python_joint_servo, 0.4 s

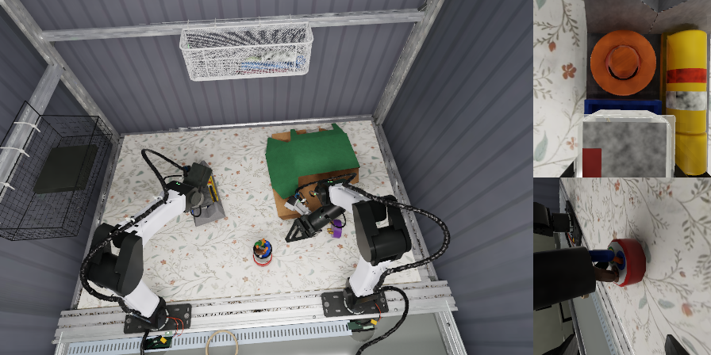R joints 10 103 55 -65 -57 -33, 198 -128 75, -35 79 -50, 31 -41 -86, 61. L joints -25 100 67 -38 -16 -37, 368 189 66, 41 13 -91, 27 -96 -1, 53. Camera -87 -37 962, 51 -2 -86, -7 -100 -1
right.servo_j([0.174, 1.797, 0.962, -1.128, -0.993, -0.577])
right.gripper.move(0.061)
left.servo_j([-0.429, 1.745, 1.171, -0.658, -0.278, -0.648])
left.gripper.move(0.053)

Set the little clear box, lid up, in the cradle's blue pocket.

right.gripper.move(0.060)
left.servo_j([-0.426, 1.744, 1.147, -0.637, -0.267, -0.649])
left.gripper.move(0.049)
